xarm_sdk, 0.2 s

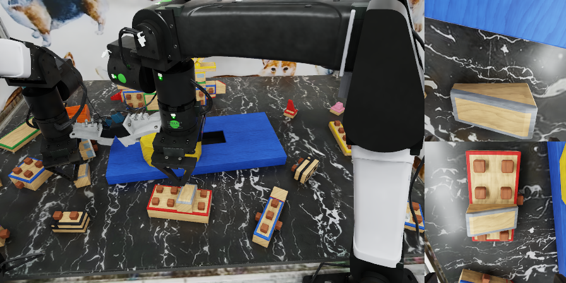R 188 -5 145, -1 -1 -100, 98 -17 0, 83. L 288 259 51, -4 1 -100, -95 -31 3, 78. Camera -158 -35 505, 74 -4 -67, -6 -100 0
right.set_servo_cartesian([188.0, -4.9, 145.2, -179.7, 0.9, 80.1])
right.set_gripper_position(761)
left.set_servo_cartesian([288.1, 259.1, 50.6, 178.1, 1.1, -72.1])
left.set_gripper_position(713)

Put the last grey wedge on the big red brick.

right.set_servo_cartesian([188.1, -4.9, 145.2, -179.7, 0.9, 80.1])
right.set_gripper_position(770)
left.set_servo_cartesian([293.0, 256.5, 37.2, 179.0, 0.1, -72.6])
left.set_gripper_position(723)
